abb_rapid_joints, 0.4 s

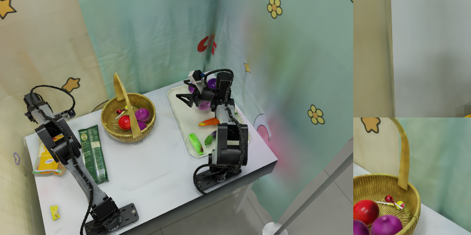R joints -27 64 33 11 -68 -19, 315 -216 244, 74 66 -13, 67 -74 0, 80. L joints 14 128 102 -41 5 100, 511 341 58, 40 1 -92, -92 -5 -40, 0. Camera -417 143 1164, 54 -24 -81, -42 -91 -1
T_ROB_R: MoveAbsJ [-27.0,63.9,33.0,10.6,-67.9,-19.0], vmax, fine, tool0;
T_ROB_R: g_MoveTo 79.7;
T_ROB_L: MoveAbsJ [13.9,128.2,101.6,-40.8,5.1,100.2], vmax, fine, tool0;
T_ROB_L: g_MoveTo 0.0;

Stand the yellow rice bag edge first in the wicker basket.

T_ROB_R: g_MoveTo 78.8;
T_ROB_L: MoveAbsJ [13.6,130.8,100.8,-39.3,3.6,99.7], vmax, fine, tool0;
